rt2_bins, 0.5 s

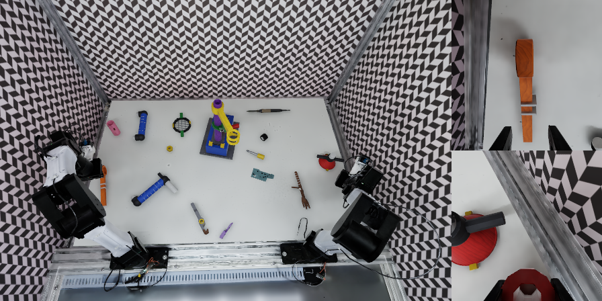R 280 -512 52, 63 -32 -71, -45 -89 0, 41. L 287 491 89, 10 4 -99, 20 -98 -2, 35. Camera -92 19 943, 49 -3 -87, -3 -100 2

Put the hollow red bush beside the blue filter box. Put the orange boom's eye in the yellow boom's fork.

0 131 163 155 128 131 185 255 128 128 129 129 128 128 160
